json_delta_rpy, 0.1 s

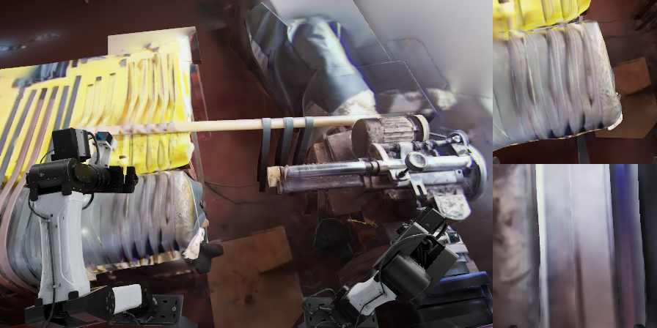R 205 -575 12, 15 -51 -84, -99 -6 -14, 71. L 277 332 314, 48 -1 -88, -1 -100 0, 95. Camera -104 -37 974, 55 3 -83, 2 -100 -2

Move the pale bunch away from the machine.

{"right": {"position": {"x": 0.4, "y": -0.5, "z": 0.1}, "grip": 0.74}}
